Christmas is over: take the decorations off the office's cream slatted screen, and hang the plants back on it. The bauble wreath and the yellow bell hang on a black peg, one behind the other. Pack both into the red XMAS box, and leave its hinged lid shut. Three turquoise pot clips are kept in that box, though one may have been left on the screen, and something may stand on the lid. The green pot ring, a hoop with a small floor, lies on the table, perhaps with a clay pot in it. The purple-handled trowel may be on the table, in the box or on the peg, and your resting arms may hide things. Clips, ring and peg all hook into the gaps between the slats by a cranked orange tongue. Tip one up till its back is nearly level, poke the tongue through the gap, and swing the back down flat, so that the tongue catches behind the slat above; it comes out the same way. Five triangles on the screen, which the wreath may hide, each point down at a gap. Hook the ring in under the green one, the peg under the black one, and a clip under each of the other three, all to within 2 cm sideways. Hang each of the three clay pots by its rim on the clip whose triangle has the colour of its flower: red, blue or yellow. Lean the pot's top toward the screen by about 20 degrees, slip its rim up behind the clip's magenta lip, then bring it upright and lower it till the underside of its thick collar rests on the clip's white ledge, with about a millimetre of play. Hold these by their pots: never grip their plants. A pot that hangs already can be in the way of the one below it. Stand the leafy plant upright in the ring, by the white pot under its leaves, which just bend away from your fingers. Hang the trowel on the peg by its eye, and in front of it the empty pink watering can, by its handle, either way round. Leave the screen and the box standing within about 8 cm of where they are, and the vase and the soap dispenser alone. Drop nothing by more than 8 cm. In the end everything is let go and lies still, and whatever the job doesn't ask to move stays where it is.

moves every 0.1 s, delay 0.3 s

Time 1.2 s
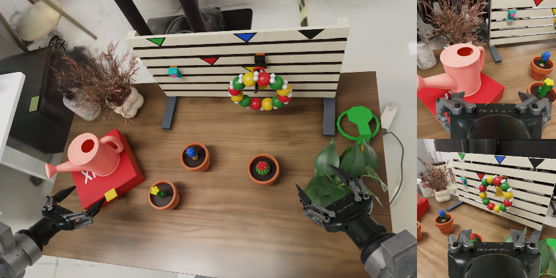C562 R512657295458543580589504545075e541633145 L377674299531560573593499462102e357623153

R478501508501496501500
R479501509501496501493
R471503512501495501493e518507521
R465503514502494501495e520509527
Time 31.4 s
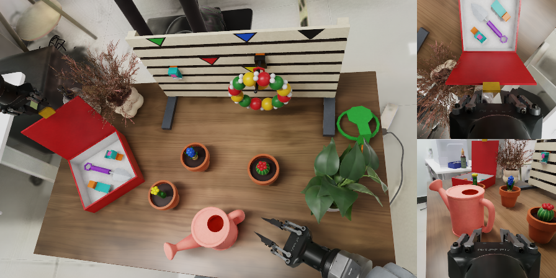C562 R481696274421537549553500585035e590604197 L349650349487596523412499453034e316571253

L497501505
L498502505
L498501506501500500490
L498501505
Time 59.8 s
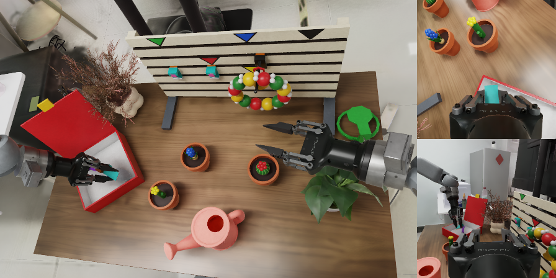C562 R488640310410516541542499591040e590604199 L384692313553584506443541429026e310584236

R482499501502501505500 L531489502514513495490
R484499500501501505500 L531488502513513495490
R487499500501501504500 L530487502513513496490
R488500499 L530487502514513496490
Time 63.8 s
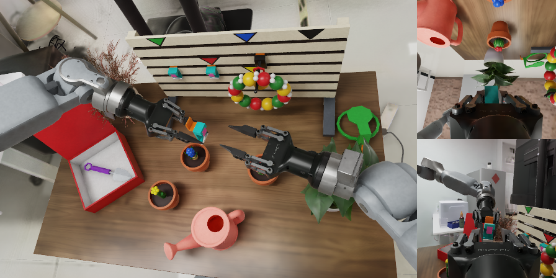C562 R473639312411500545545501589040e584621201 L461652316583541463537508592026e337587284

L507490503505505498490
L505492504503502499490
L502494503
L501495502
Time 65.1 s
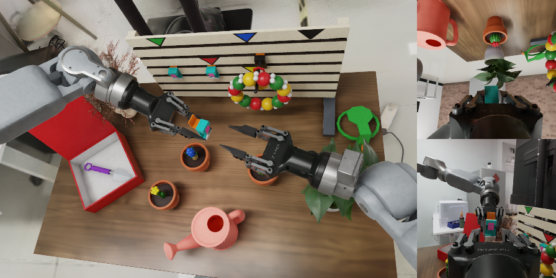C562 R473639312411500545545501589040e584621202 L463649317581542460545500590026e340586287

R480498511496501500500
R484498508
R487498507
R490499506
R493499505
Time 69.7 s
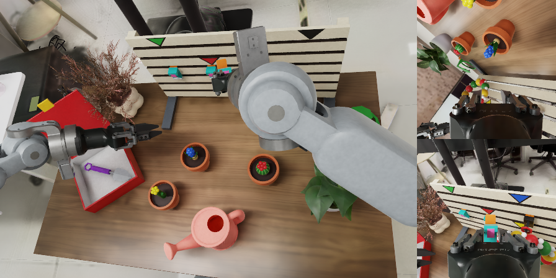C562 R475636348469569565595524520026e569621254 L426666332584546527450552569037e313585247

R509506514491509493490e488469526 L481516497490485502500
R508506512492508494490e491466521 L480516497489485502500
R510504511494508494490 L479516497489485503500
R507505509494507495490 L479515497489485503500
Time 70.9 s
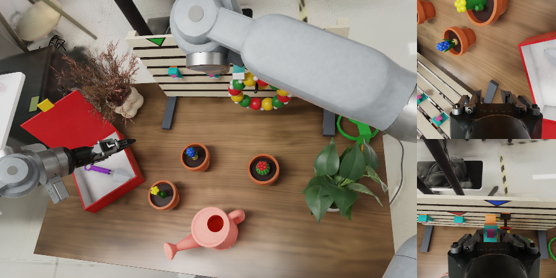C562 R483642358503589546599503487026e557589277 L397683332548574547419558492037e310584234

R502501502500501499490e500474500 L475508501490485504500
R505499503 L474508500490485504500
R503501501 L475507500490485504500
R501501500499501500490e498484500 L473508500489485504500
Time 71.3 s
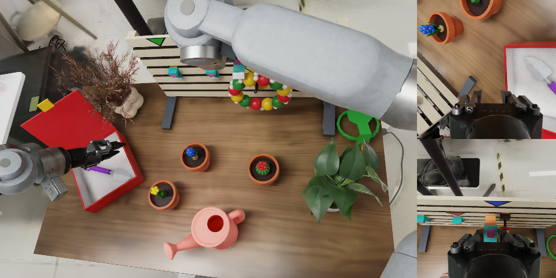C562 R483643359506590544599501485026e556583278 L387688331534583544421551465037e310584234

Re498480500 L475506500490486503500
R503498503 L473506500490485504500
L474506499489485504500
L475504500490485504500
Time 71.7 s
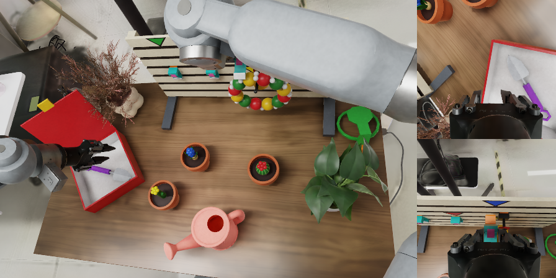C562 R483643359507590543599501484026e556577278 L376691329521591536429539441037e311584237

Re499484499 L474504500490485504500
Re498482499 L477504499490486503500
R502498501 L485502502494491502500
L486502501495492502500
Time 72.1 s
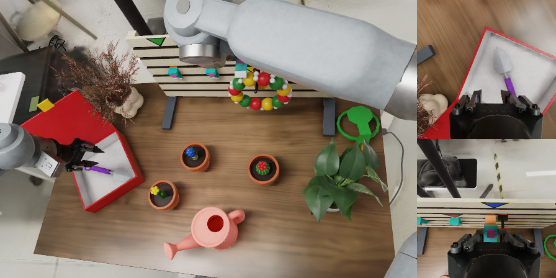C562 R484643359507590543599500483026e556575278 L366693327509597523443524421037e312584242

L487503499494491503500
L487502500494491503500
L491501501496494501500
Re499490499 L491501501497495501500e501505504
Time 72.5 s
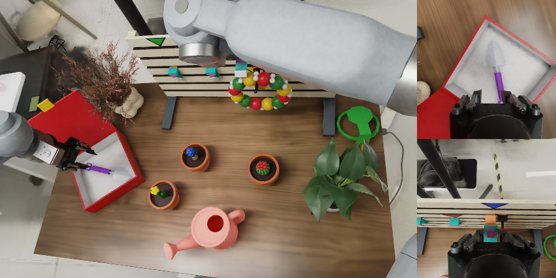C562 R484643360507590543599500483026e555572278 L360694326504599513455513412037e313584246

Re498490499 L492501500497495502500e502506505
L494503500496495501500
L493503499496495501500
L492502499496495502500
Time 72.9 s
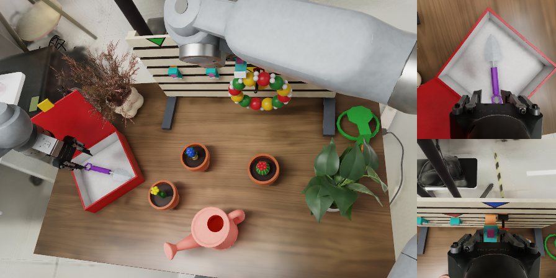C562 R484643360507590543599500483026e555570278 L357694326500600507463507407037e314585249

L493502498496495502500
L496502501498497501500
L497501502
hold
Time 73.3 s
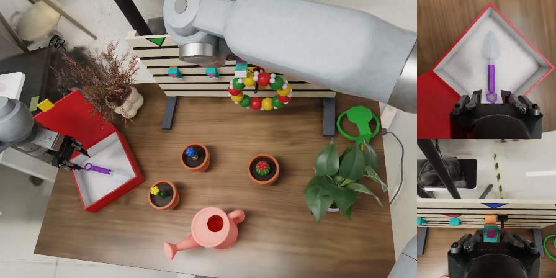C562 R484643360507590543599500483026e555569278 L354695325498600501469500405037e315586251

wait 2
R499501504498500501490
R499502509495500501490
R502500513497500501490
R503499513
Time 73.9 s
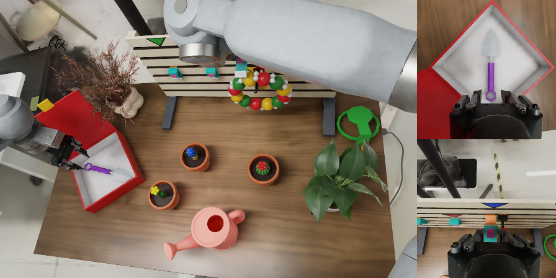C562 R484643360507590543599500483026e555569278 L353695325498600500471499404037e315586252

R503498512
R502498511
R502498509504500499490
R502499507509500498490
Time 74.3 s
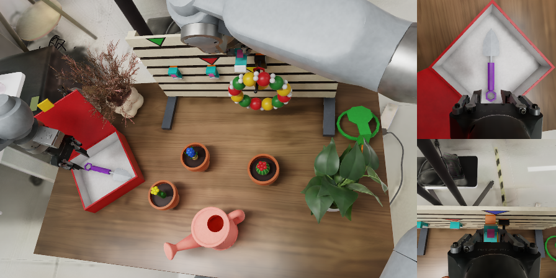C562 R484643363506592540599501483026e553569279 L353695325498600500471499404037e315586252

R500503501512500498490
R500505499514500497490
R500505499515499497490
R500504498515499497490
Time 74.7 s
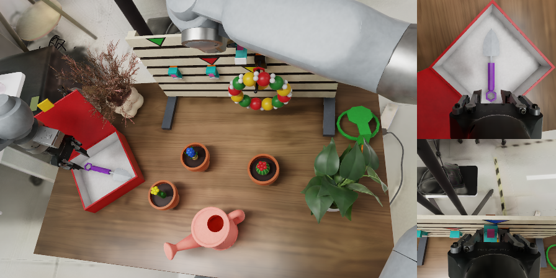C562 R485641368507589546599501483026e553569279 L354695325498600500471499404037e315586252

R501503498515500497490
R501503499515500497490
R501504499514500497490
R501503499514500497490
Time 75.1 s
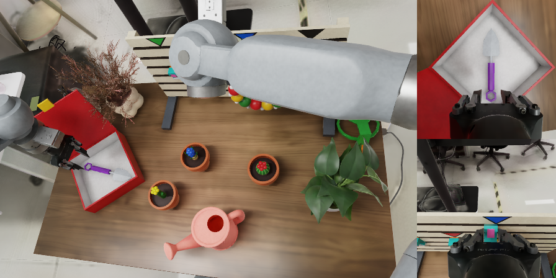C562 R484643368510574566599501483026e557572277 L353695325498600500471499404037e315586252

R501503500514500497490e497503502
R501503500514500497490e495502504
R501503500513500496490
R501503500513500497490
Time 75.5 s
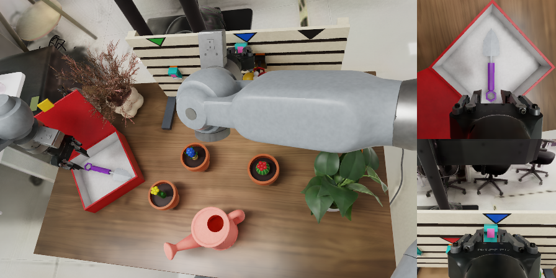C562 R484643368512560579599501483026e557575277 L353695325498600500471499404037e315586252

R501503501512500497490
R501503501512500497490
R501503501512500497490
R501503501511500498490
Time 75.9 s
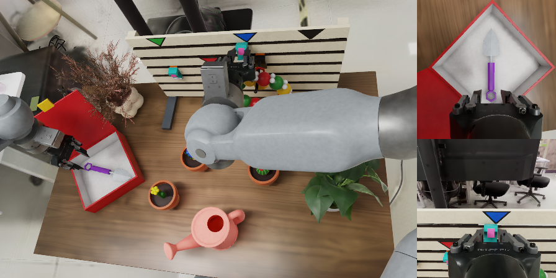C562 R485644369515540590599501484026e555578279 L353695325498600500471499404037e315586252

R501503501510500498490
R501503501510500497490
R501503501506500498490
R501503501e502512498
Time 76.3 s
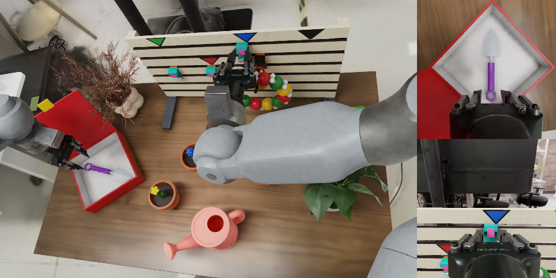C562 R485644369515526595599501484026e552582281 L353695325498600500471499404037e315586252

Re504509497
R503501500
hold
hold
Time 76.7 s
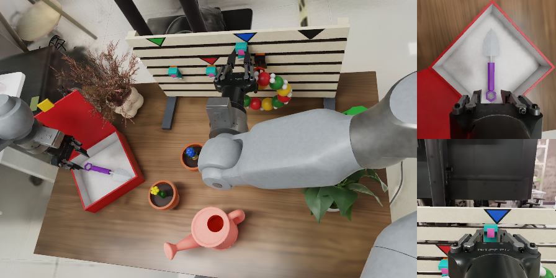C562 R484645370515517597599500485026e550585282 L353695325498600500471499404037e315586252

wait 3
R500500500500500500520
R500501500500500500520
R500501500500500500518
R500501500500501500507e503508498
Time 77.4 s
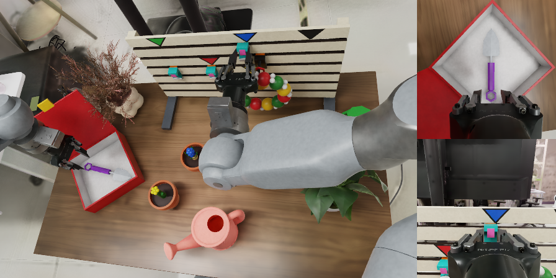C562 R485645370516517597599500484026e550586282 L353695325498600500471499404037e315586252

Re503508498
R501502499
hold
hold
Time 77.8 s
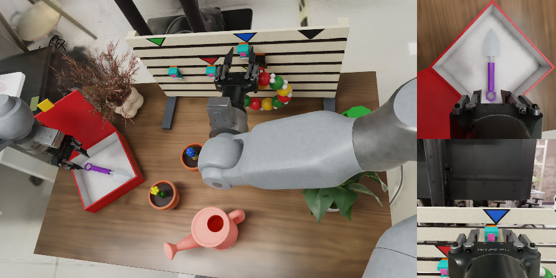C562 R485645370516516597599500484044e551588282 L353695325498600500471499404037e315586253

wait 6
R498498489 L499513499501499500500
R496496480 L498524499
R493498480e514527487 L497525496
R496500488e517539482 L498519499
R502506492e510525487 L499516500
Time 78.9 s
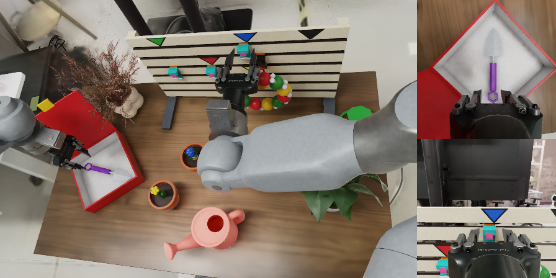C562 R485645368517516597598500483045e551589281 L354697326498600501472501404037e315586253

R499500496e504510494 L499514498
R499500496e503506496 L499511498
R499501497e502504497 L499509499
R499501498e501502498 L500508499
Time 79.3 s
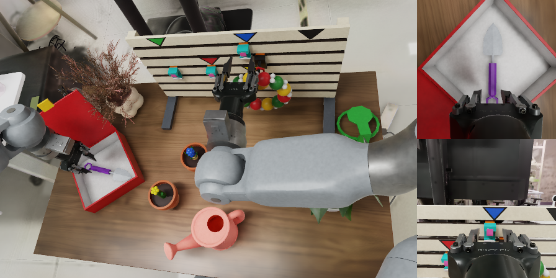C562 R484644363516516597599500483045e556601276 L353705326498600501472500404037e316588255

R499500498e501502498 L500507499
R499499498 L500505499
R498500497 L499502499500499500463
R498499495 L500501499500499500463
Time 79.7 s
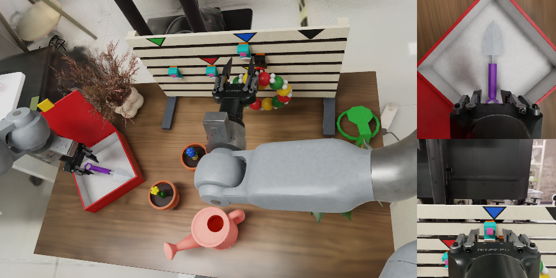C562 R484644362516516597599500483045e557605274 L353709326498600501472500404037e317589256

R498501494 L500501499500500500474
R499501496 L500501499500500500485
R499501498 L500501498500500500485
L500501498500500500485
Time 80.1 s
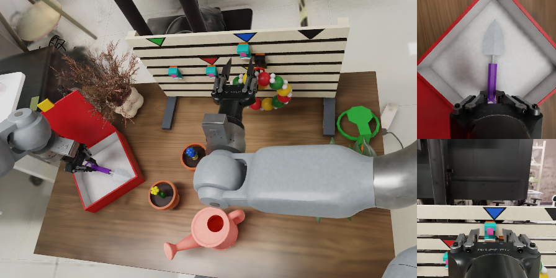C562 R484643361516516597599500483045e558609272 L353710326498600501472500404016e317589257

hold
hold
hold
hold
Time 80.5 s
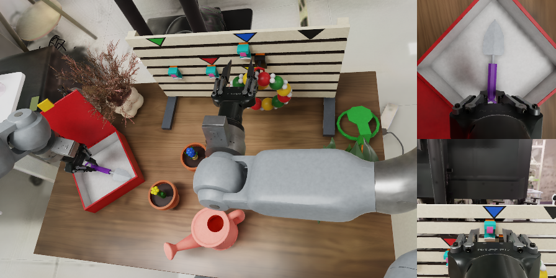C562 R483644360516517597599500483045e559611270 L353710326498600501472501404016e317589256

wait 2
R499495499502493496500
R498490498504487491500
R502490494504487488500e526492477
R499490492505488488500e523496477
R499494491504491490500 L500485500
R498496492503493490500 L500470500
R497495492503493490500 L502459506
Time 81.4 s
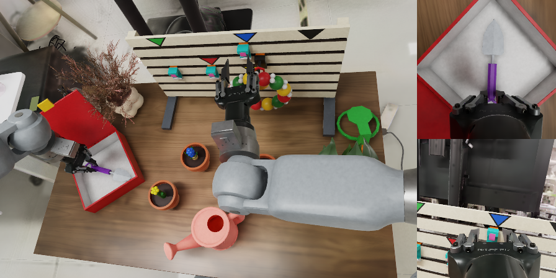C562 R482639359501509600599488500045e566607265 L353711325498600501472501404016e317589256

R499497495502496494500e508501489 L504473507
R499498494503496493500e508504488 L509476504499498496490
R496497490504494489500 L514470500496496494490
R498499491503495491500 L511471506499497495490
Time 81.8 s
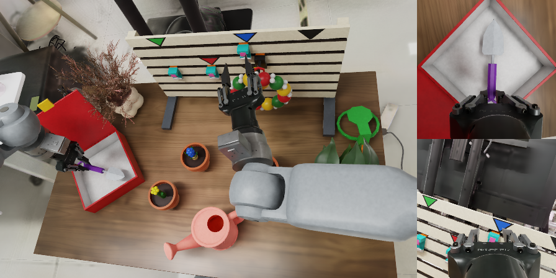C562 R481637356492504600596474509045e571605260 L352701324497600500472500404016e315587253

R497498491504494490500 L518480503496495493490
R495497489506493486500 L528484496492492489490
R498500492503496491500e506499491 L519487503496494493490
R497500492503496492496e506501490 L518488502496494493490
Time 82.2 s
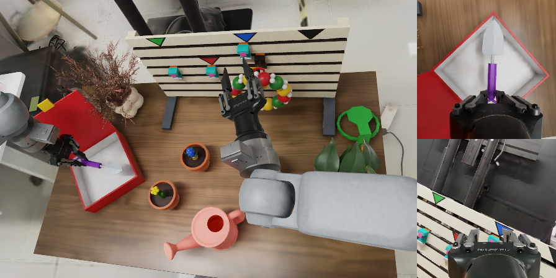C562 R480635352485499599591461514045e574604256 L358692323505600495477496403016e315586252

R496498489505494488500 L529486498493493489490
R498501491503496491500 L522488501496495492490
R499500491504496491500 L520489500495495493490
R496499489506494488500 L529486496492493490490
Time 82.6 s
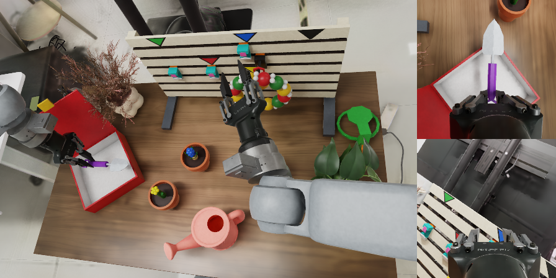C562 R478634348477495597583446517043e577603253 L368687321519597486485489402016e316586254

R499502492504496490500 L523489500495495492490
R498500491504496490500 L521489499495495493490
R495499488506494488500 L529486497492494490490
R498500491504496491500 L524488499494496492490
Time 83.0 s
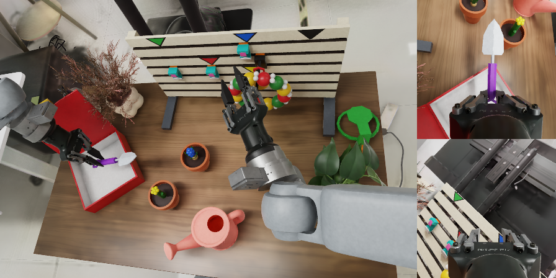C562 R477633344469492595573434518042e579600251 L378683319533592480491481402016e317587257

R499501492504496490500e506496491 L522489500494495493490e504496507
R496499489506494488500e507494488 L529485497492493490490e504496508
R500501492504497491500 L522488500495495493490
R499501491504496491500 L521489501495495493490
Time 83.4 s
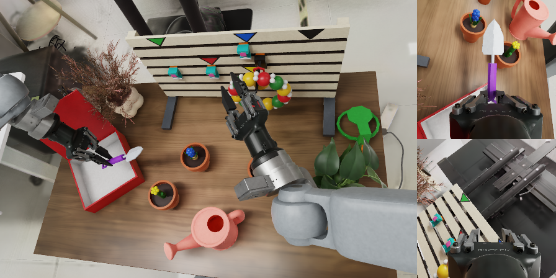C562 R475633340461490592561423517042e581596248 L388679317545585473495472404016e319588260

R496500488506494488500 L530485499492494490490
R500501492504496491500 L523489500494496492490
R500501491504496491495 L522488500494496492490
R498500488507494488495 L529484498492494490490
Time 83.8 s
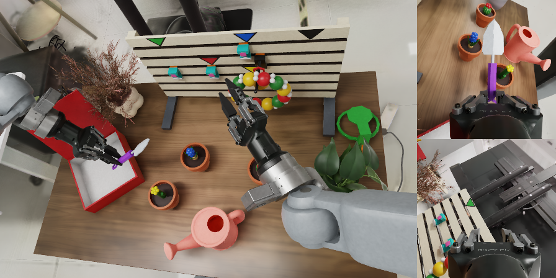C562 R474632336453489588547413514042e583594245 L399674315558576469499463407016e320587262

R499501492505496491500 L523489499494496493490
R500502493505496491500 L522489500494496493490
R499502489507494488500 L530484500491494490490e505500508
R502503493504496491500e505496488 L522489500493496492490e505498508
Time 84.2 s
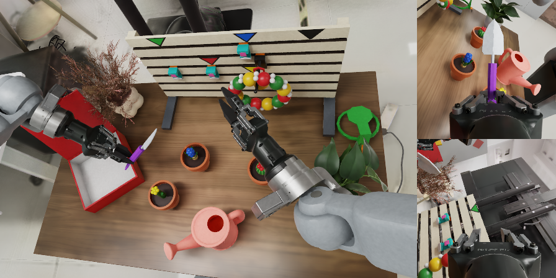C562 R473632331445489583534406509038e585590242 L410669313569564466500453412016e321589265

R502503493505496491500e505497488 L521489500494496493490
R499501489508494489500 L528483501492494490490
R501503493505496492500 L523488498493497493490
R502504494505496492500 L523489498493497493490
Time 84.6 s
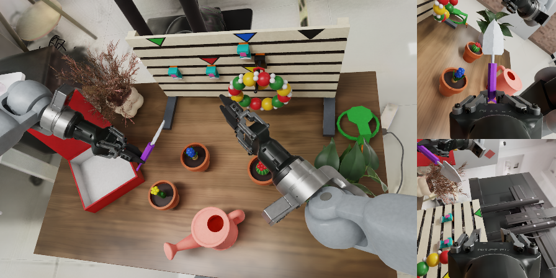C562 R472633328439490579521402504038e587588239 L419666312577553463499444417016e323590267

R500505490508493489500 L530483500491494490490
R502504494505495492500 L522489499493496493490
R503505494505496492500 L522488498493497493490
R501505490508493489500 L530482500491495490490
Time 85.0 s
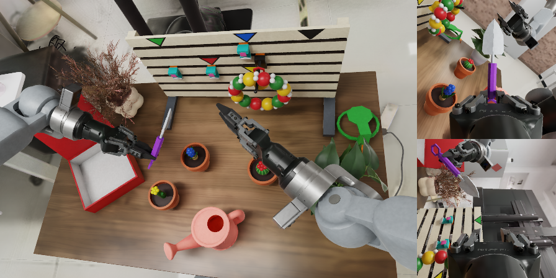C562 R471633323430490571507400493038e588585235 L430659312586537464497434425016e325592269

R503505494506495492500 L523489498493497493490
R503505495506496493500 L522488498493497492490
R501507490508493491500 L529482501491495490490
R503506494506495493500e502500493 L523488498493498493490
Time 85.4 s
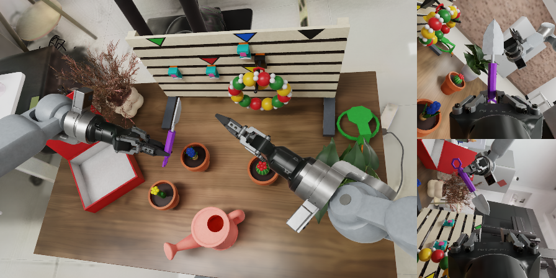C562 R471635319423493564495401484038e589582233 L440655310591522466493426433016e327596271

R504505496506496493500e502501493 L521487498494498493490
R502505494507494493500 L522485501492496492490
R503505495506495493500 L522488498493497493490
R503504499504497496500 L513491500497499495490e506502506
